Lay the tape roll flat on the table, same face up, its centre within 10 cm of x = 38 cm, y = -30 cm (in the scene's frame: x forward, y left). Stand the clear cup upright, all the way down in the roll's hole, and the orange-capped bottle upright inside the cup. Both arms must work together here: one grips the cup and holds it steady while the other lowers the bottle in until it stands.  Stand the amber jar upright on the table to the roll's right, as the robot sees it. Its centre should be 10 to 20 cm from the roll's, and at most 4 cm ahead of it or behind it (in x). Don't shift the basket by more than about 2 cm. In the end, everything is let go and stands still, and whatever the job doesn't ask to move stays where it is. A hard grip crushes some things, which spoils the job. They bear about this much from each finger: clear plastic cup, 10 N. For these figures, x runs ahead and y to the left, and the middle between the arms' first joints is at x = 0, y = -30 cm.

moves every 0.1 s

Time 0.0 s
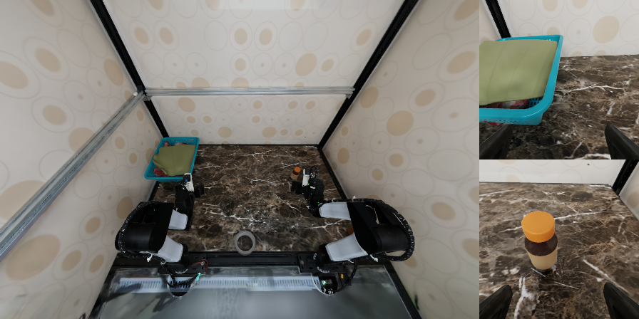C550 R592683370509547588600494493094 L435672360486522597599507512094

R502497497499501501500 L505498495498503499500
R504493493498502501500 L511496490495506498500
R509487487497503502500 L521491481491510497494
R512480483497504504500 L529490474487514497494
R510486486497504504500 L526502477486513497500
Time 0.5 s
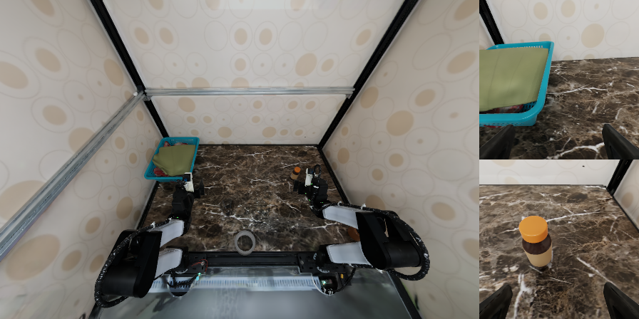C550 R594679368510548587600495492094 L439665356493522597600506506089

R511490481494505504500 L527512475481514497495
R512493477491505505500 L529517473477515498495
R512491479493505504500 L527507477482513498500
R515487478493506504500 L529496476484514498494
R514489477492507504500 L530500473481515499494
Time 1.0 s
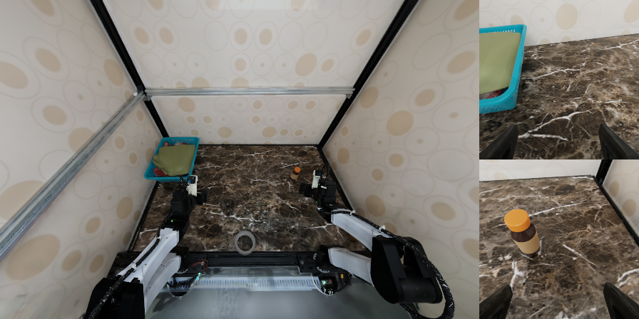C550 R599675360513554583599497486094 L449664347509538592599504488082

R513489481493506504500 L526501475483513500500
R514487479494506504500 L528499472484515501495
R516490476493507504500 L530502469483516502495
R514491478494506504500 L526500472486514502500
R514490478495506503500 L527497471487515503494
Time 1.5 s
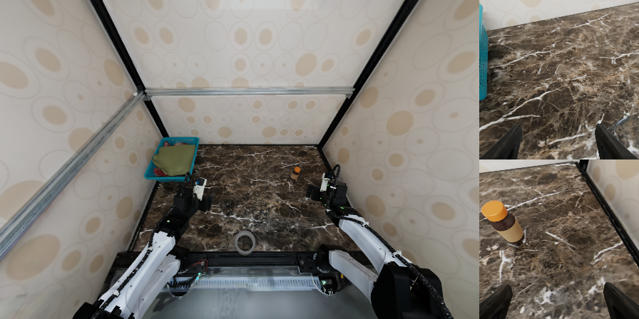C550 R606672350519562576597499476094 L461663337527555579595500468073

R515492476494507503500 L528499469487516504494
R513492479495506503500 L525498473490515504500
R514491477496507503500 L527497471491516504494
R515492475496508503500 L527497470491516505495
R513493478496507503500 L524496474492514505500
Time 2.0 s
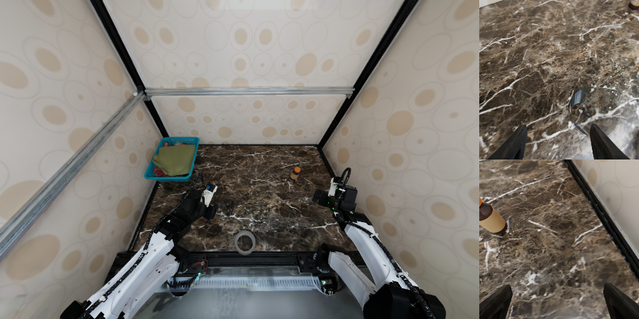C550 R613671341525567570594500467094 L473664326539566564586498449063

R514493477496508503500 L525495473493514506494
R515495476496509503500 L525496472492514507494
R513494478497508502500 L521496476494512506500
R513493477497508502500 L521498476493512506495
R515495476497509502500 L522500474493512507495
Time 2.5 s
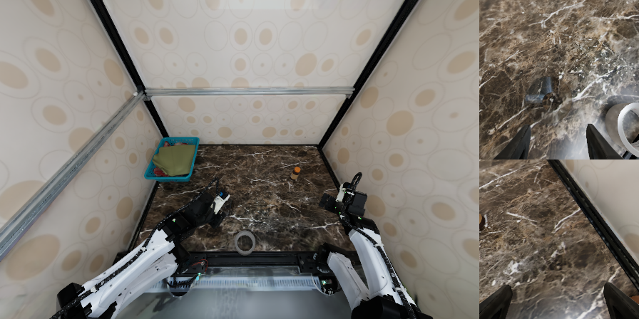C550 R619671331531571563590500455094 L484664315546574548573499431055

R514494478497508502500 L520498477494511506500
R514494478498508502500 L522501477495512506494
R513495478497507502500 L522506476494511506494
R512494480498507502500 L521507477495510506500
R509494483498506501500 L521507479496510505495
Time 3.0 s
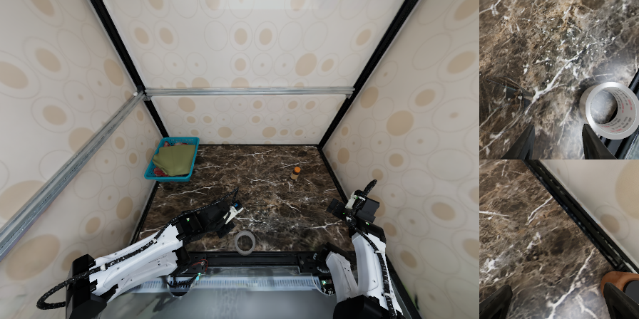C550 R627672322538574555582501442094 L494668304547583531556499417047

R506494487499504501500 L518506484497508504495
R506493489 L517506487498507503500
R506493491500502500500 L517503490499506502500
R504492494500501500500 L516499493500505500500
R502493496500501500500 L514497496501503499500
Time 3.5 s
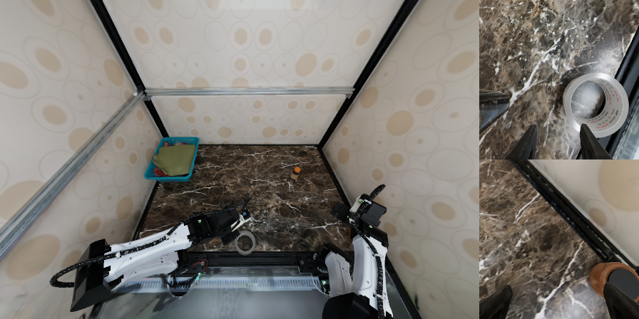C550 R629672317540575552578501438094 L499674298544587522547499412043

R502493497 L513496498501502499500
R503492497 L512496499501502499500
R503491497501501499500 L512496499
R502491497 L511496499501502499500
R502492498 L511496498
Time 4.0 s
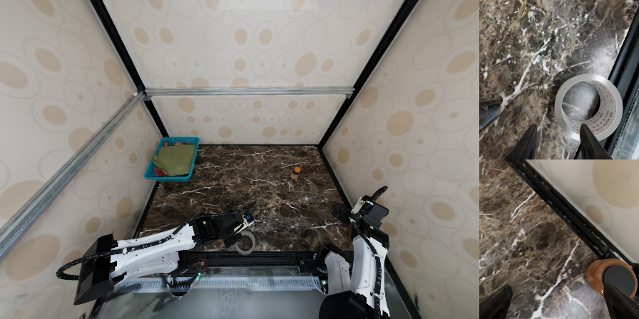C550 R630672316541576551577501436094 L501676296543588519543499410043

R502492498 L510495500501501499500
R501492500 L508493501
R500492501 L507492503
R499492501 L506492504
R500492501 L506492503
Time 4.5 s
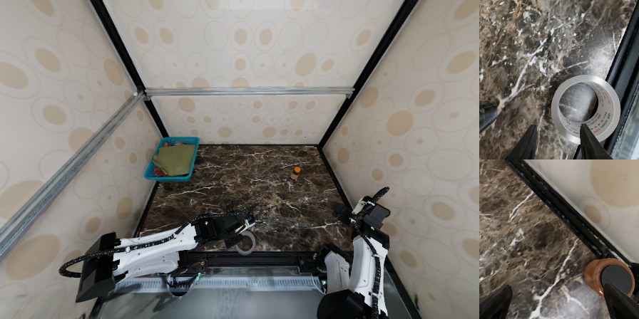C550 R630672315541576551577501436094 L502676295543588519541499409043

R500492501 L505493503
R500493501 L504494503
R500494501 L502497502
R500497500
hold
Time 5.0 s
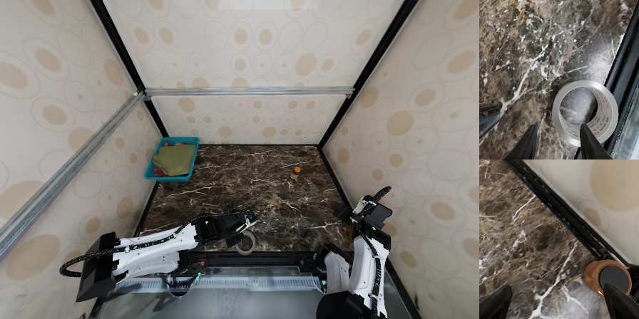C550 R630670315541575552578501437094 L503674296544587520542499409043

hold
hold
R506503496500504500500 L502503501
R511505491500507500500 L504507502
R521511483500513500500 L507514504
R527516478500517500500 L509520505
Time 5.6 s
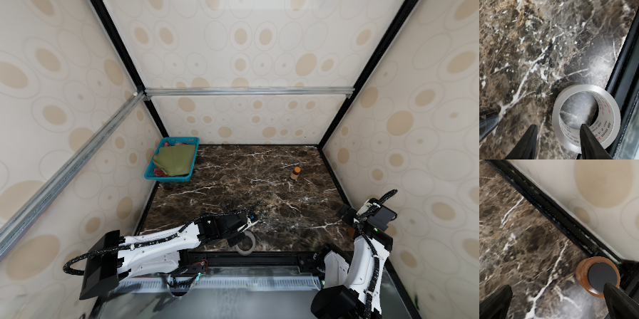C550 R635670312547575548571501429094 L505676297545587520542499409043

R520516484499513500500 L506517504
R521519483499513501500 L503521501
R525519481500515500500 L501523500
R523518482500514500500 L499522499
R518525488500510500500 L498524499
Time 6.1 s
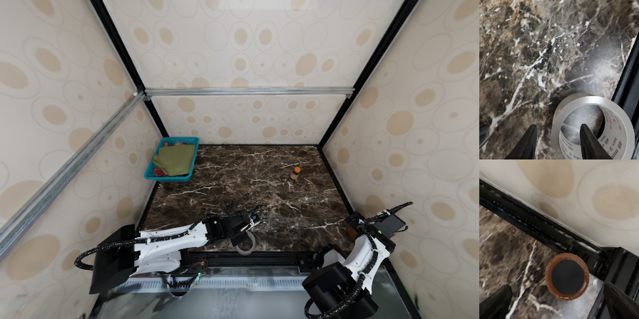C550 R644676303554576536555501416094 L508682298545587520542499409043

R514528494501506499500 L498522499
R510526495501505499500 L497519499
R508523498501504498495 L496519498
R506519503502501497495 L497517498
R505520502501501497500 L496519498
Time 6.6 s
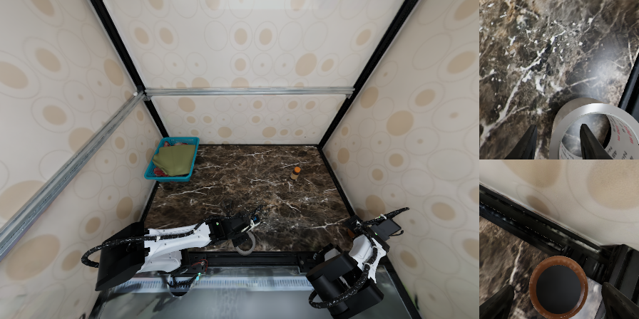C550 R647684302555576534551501414090 L509687298546587521542499409043

R503518502 L494518498
R503516501 L494515498
R503513501 L494513497
R502514501 L494513497
R501514501 L493514496
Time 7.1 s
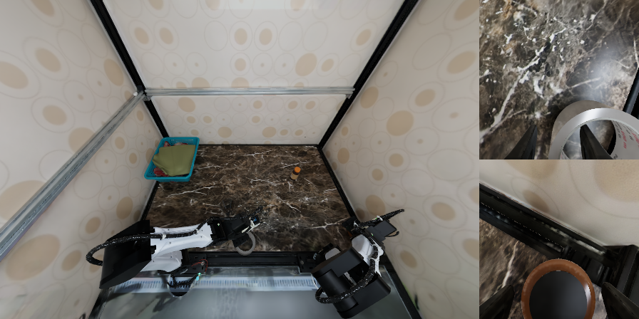C550 R648688302555576534551501414090 L509689299546586521542499409043

R500515500 L493514496
R499514500 L493514496
R499510500 L492512496
R499507500 L492511496
R498506500 L492510496
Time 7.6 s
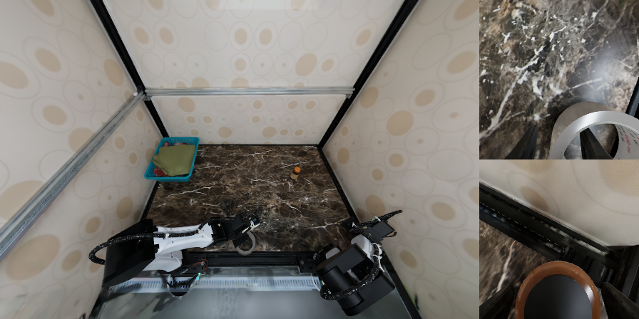C550 R648691303556576534551501414090 L510690299546586521542499409043

R497507499 L492509496
R497508499 L491510496
R497507498 L492508497
R499504499 L495505498
L499502499
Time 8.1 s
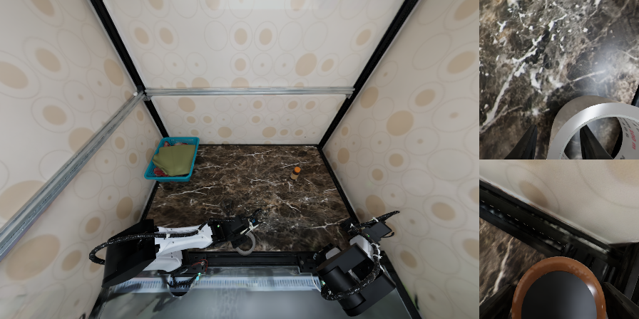C550 R647693302556576533551500414090 L508692298545587520542499409043

hold
hold
hold
hold
hold
R499501500500500501460 L500500500500500500460
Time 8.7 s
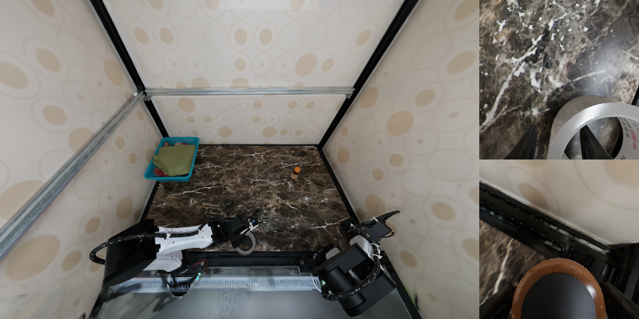C550 R648693302556576533551500414080 L508692298545587520542499409033

R499501500500500501460 L500500500500500500460
R499501500500500501460 L499500500499500500479
R499500500500500501460 L498501499499500500483
R499500500500500501460 L498501499499500500483
R499501500500500501460 L498501500500500501483
